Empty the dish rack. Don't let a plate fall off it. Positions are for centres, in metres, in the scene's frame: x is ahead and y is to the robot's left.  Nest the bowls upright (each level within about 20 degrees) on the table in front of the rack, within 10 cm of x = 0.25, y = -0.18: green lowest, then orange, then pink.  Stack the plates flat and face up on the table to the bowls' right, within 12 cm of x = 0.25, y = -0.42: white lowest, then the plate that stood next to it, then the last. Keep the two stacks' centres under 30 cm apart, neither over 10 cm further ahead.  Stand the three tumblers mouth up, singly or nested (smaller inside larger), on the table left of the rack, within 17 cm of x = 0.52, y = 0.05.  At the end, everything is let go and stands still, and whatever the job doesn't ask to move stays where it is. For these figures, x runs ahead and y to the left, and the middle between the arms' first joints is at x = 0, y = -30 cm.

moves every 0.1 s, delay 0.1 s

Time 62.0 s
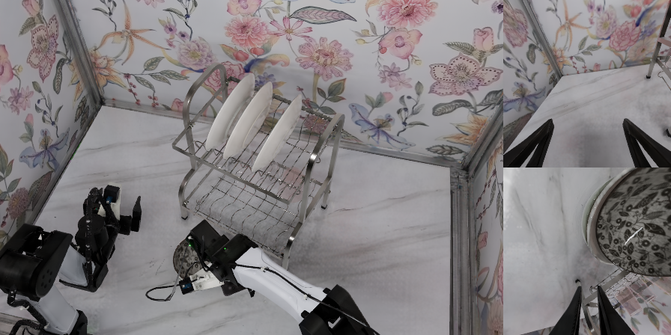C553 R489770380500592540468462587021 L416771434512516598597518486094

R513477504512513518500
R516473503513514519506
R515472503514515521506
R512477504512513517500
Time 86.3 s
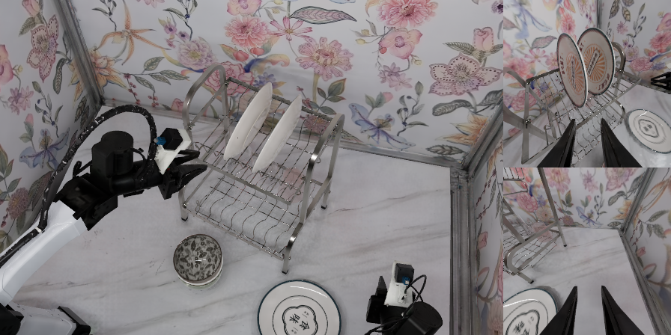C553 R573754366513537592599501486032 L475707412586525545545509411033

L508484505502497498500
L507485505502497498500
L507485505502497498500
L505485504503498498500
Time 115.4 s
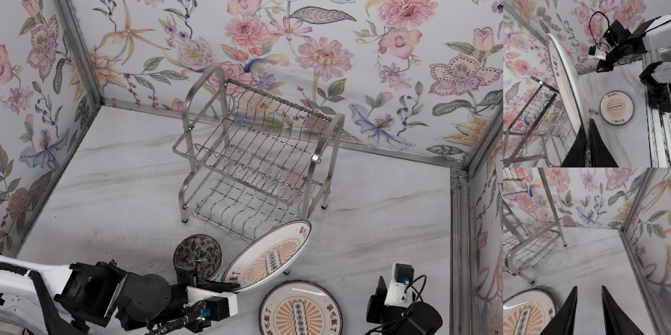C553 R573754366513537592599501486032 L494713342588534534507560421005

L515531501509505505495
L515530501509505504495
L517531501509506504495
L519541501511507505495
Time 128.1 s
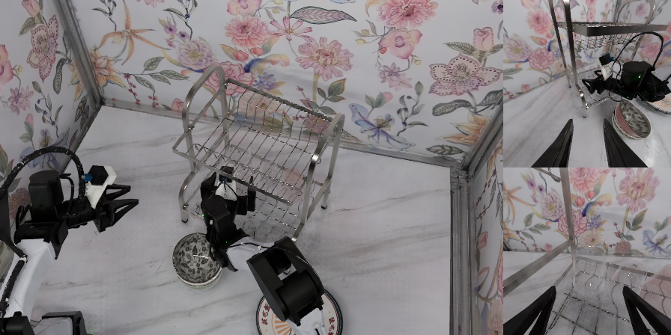C553 R488766444517512598599499483092 L433740412582527550552497415040

hold
R501501506 L501501497499498501500
R502503512 L502503495498496502500
R505507524500499500500 L504505490496492503500
R506511532499498499500 L503511487493487505500
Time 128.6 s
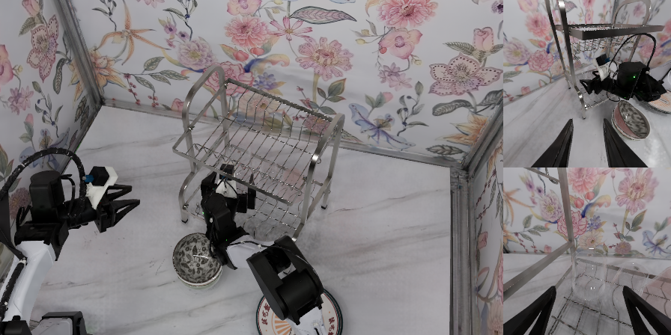C553 R489766447519511598598501481092 L435737410582526550552501415040

R505512535498496499500 L503519485490484506500
R502512534498495499500 L500528486486481506500
R499510528498495499500 L498534489483479507500
R496509524498495499500 L495536491483478507500
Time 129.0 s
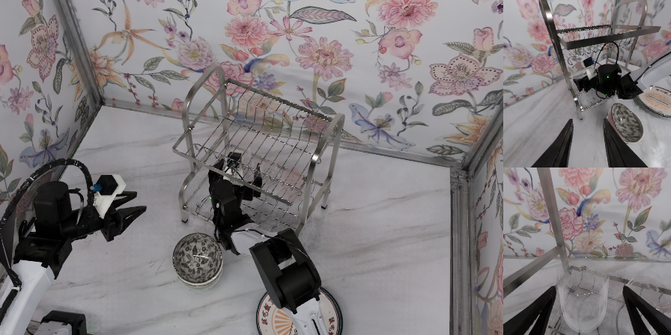C553 R493769459519511598598501480092 L440736403577530556558503419040

R495508515498495498500 L494535491484477508500
R495506510498496498500 L492535492485476509500
R495504504499496499495 L491534492485475509495
R495502502499497499495 L489533494486474509495
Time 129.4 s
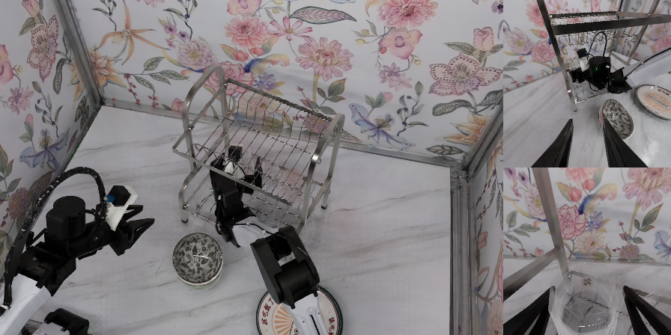C553 R492770463518512598598500482090 L444739396569539561566500425039

R496502501499497499490 L488530494487473510495
R496502501500497499490 L487525495489473510500
R497501501500497500490 L486519496492473509500
R497501501500498500490 L485515498493472509500
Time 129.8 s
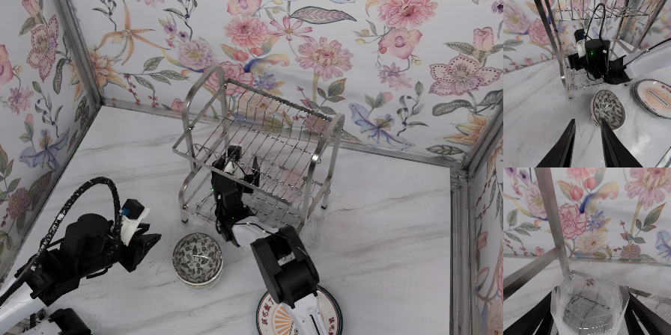C553 R492771463516512598599499484077 L447745389559550563574498433034

R498501501500498500490 L486513497494472509500
R499500501500499500490 L486513496495472509500
R499500501500499500495 L486513496496472509495
R499501500500500500495 L484512496497472509495
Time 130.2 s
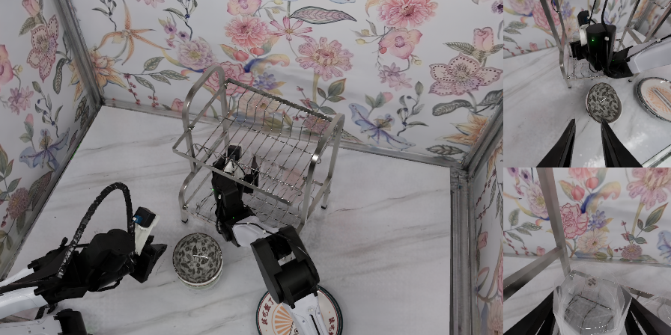C553 R492771463515512598599499484076 L450748384546559566583498444032

R499500500500500500495 L485514499497473509500
R499501500500500500505 L487515501498475509500
L489521506500478508500
L490522509501482507500
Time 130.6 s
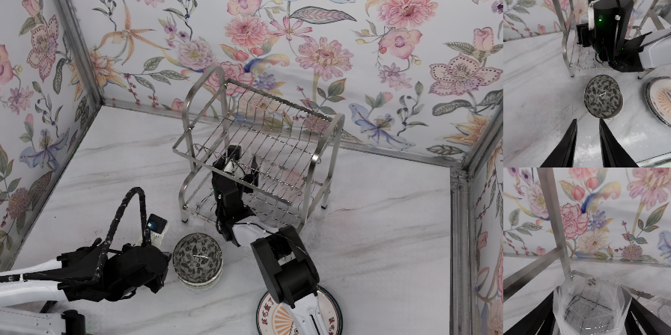C553 R491771463515512598599499485076 L452753381530568567591502459030

L490518511503485506500
L491517512504488506500
L492515511504490505500
L492514511505492505500
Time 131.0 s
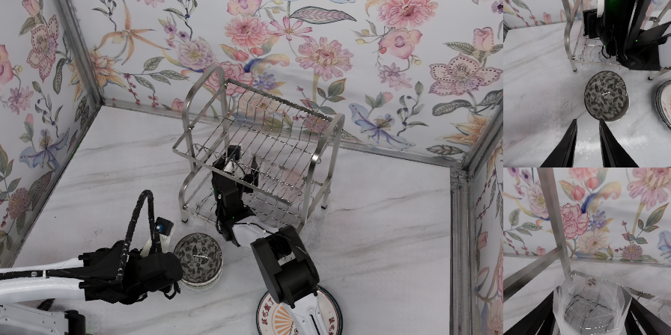C553 R491771463515512598599499485076 L454758382523570568594502466030

L491514511505493505500
L490516511504493507500
L489518510504493507500
L488518511504493508500
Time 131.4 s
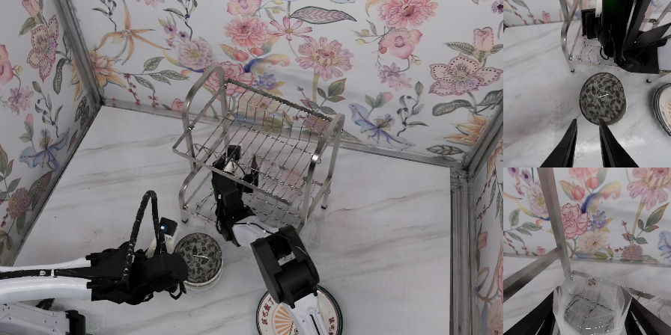C553 R491771463515512598599499485076 L456759382523569568594501467030

L487516511504493507500
L485514510504493507500
L484512509504494507500
L482512508504494508500
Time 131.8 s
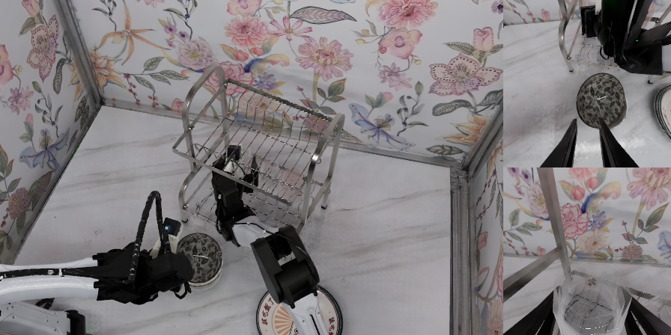C553 R491771463515512598599499485076 L457760383523569568595500468030

L482512507504494508500
L482512507504494508500
L482512507504494508500
L484510507504495508500
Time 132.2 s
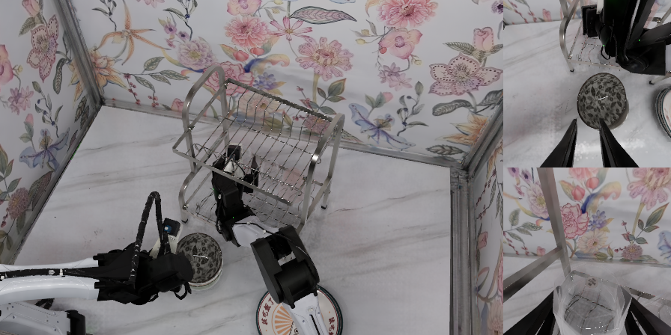C553 R491771463515512598599499485076 L456762384520569569595503469030

L488504505503496506500
L492501503502498504500
L495500501
L497500501
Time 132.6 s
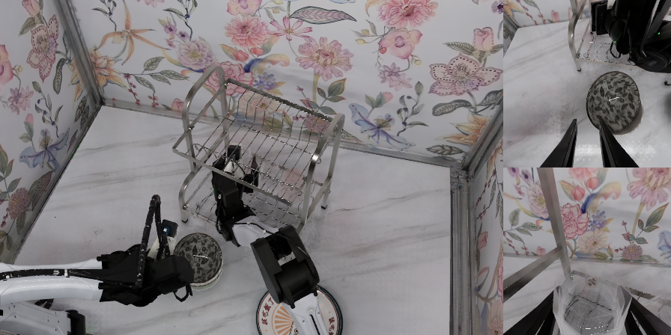C553 R491771464515512598599499485076 L453763385515568572596508473030

hold
hold
hold
hold
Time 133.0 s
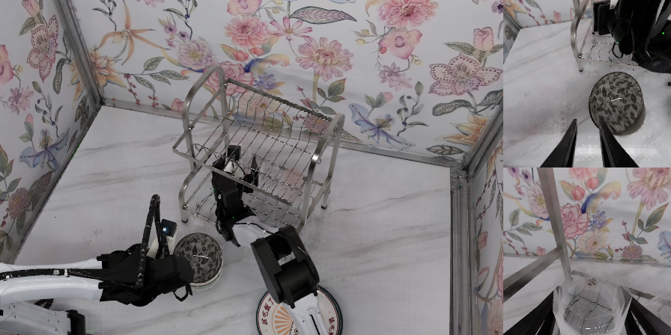C553 R491771464515512598599499485076 L452764385514568572596509473030

L502503502
L503505506
L506510512499500500500
L511513516498501500500
L513514515497502499500
L514513513497503498500
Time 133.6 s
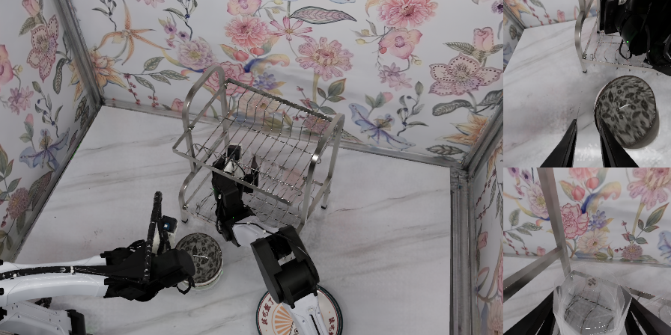C553 R491771464515512598599499485076 L451767391509568573596512477030

L514509508498504496500
L514507505498504496500
L513505501498504496500
L512503500498504496500
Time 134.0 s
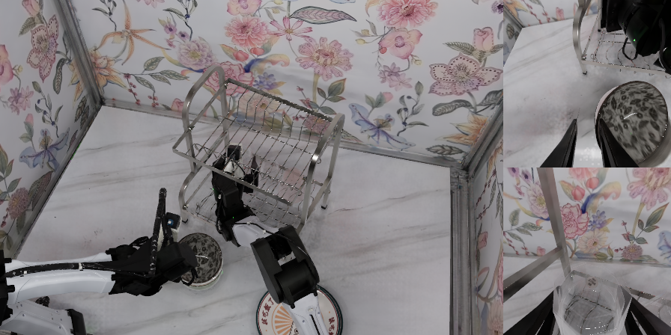C553 R491771464515512598599499485076 L452769393510568572596512476030

L511503499498503497470
L510503499497503497470
L508502499498502497489
L507502499498502498495
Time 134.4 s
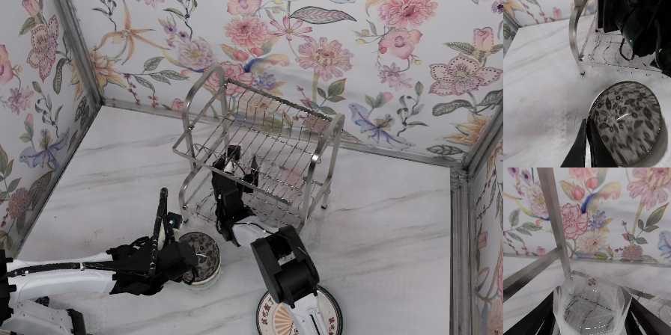C553 R491771464515512598599499485076 L453769393511568572596511475005

L507502499498502498495
L506502499498502498495
L506501497497502498495
L505501495496502498495
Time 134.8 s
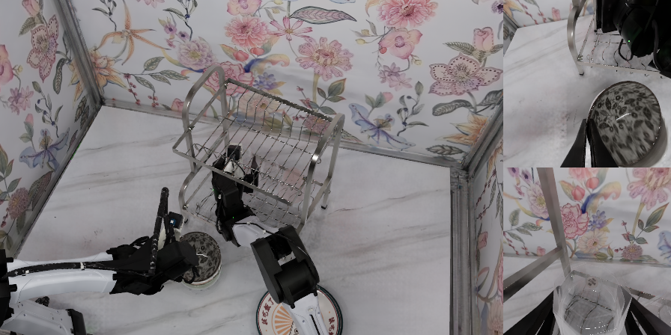C553 R491771464515512598599499485076 L454769394512569572596511474005

L506501493493503497495
L508500492490503495495
L508501493487503494495
L508502492485503492495
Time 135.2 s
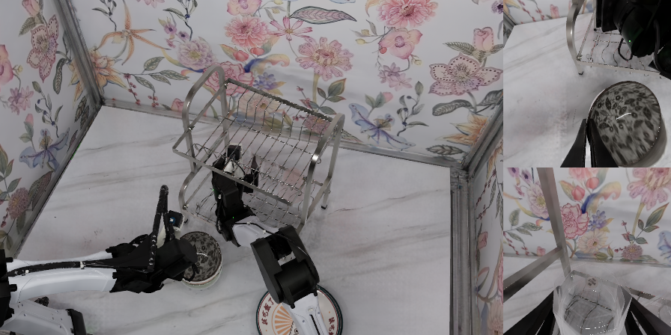C553 R491771464515512598599499485076 L455770393514572568596506473005

L506501493484503492495
L506501492484503492495
L506500492484503491495
L506499492484503491495
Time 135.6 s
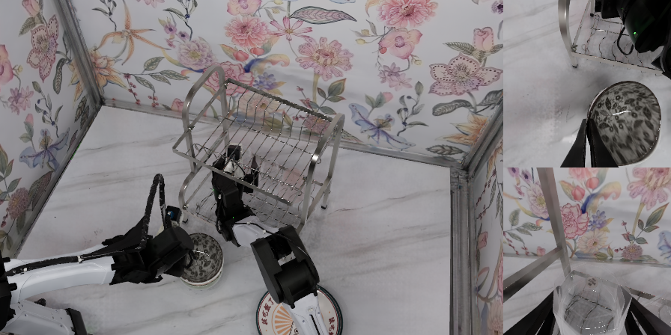C553 R491771464515512598599499485076 L455772393519580557596496474005

L506498492484504491495
L506497492485504491495
L507495493486504491495
L507493494487503491495
